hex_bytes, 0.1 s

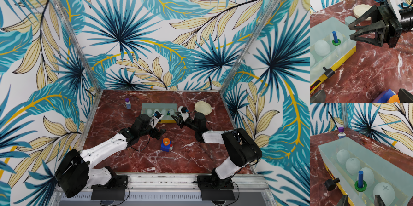R 144 745 486, -73 21 65, 67 0 74, 33. L 38 707 382, 69 53 50, 63 -9 -77, 90. Camera 889, 1 78 62, 100 -1 0

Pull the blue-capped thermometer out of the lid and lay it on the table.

800800800800800800A207FB7E484E8C37E4790076
